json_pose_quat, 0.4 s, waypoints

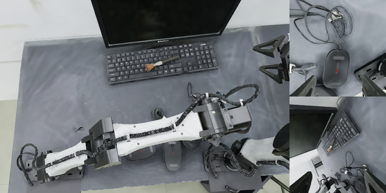R 287 -370 208, 48 59 -65, -41 -50 -76, 84. L 103 -193 89, 12 -16 -98, -54 -84 7, 75. Camera -16 -2 821, 31 -1 -95, -5 -100 0
{"right": {"position": [0.287, -0.370, 0.208], "rotation": [0.396, -0.855, 0.306, -0.137], "gripper": 0.084}, "left": {"position": [0.103, -0.193, 0.089], "rotation": [0.058, 0.956, -0.276, 0.081], "gripper": 0.075}}

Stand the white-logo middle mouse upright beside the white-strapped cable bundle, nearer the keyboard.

{"left": {"position": [0.042, -0.126, 0.098], "rotation": [0.047, 0.997, -0.056, 0.002], "gripper": 0.083}}
